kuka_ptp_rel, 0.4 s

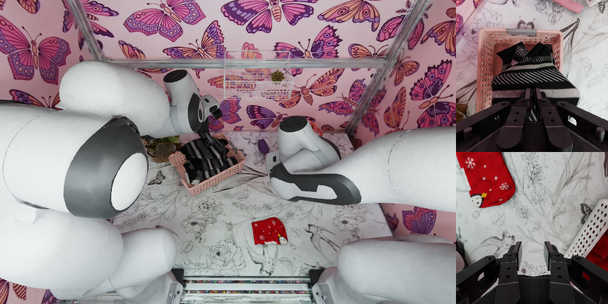R joints 6 -25 27 -164 -1 134 -99, 290 -178 172, -1 -24 -97, 100 -9 2, 30. L joints 14 -9 -31 -143 -23 145 11, 471 146 222, 13 -20 -97, -82 -57 1, 5. Camera -136 61 890, 64 1 -77, 1 -100 0

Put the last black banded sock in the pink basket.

R: PTP_REL {A1 4.49, A2 1.91, A3 7.27, A4 -0.45, A5 0.96, A6 -0.77, A7 7.32}
R: GRIP(29.7)
L: PTP_REL {A1 1.52, A2 7.52, A3 -0.08, A4 3.25, A5 6.06, A6 3.65, A7 -2.56}
L: GRIP(0.0)
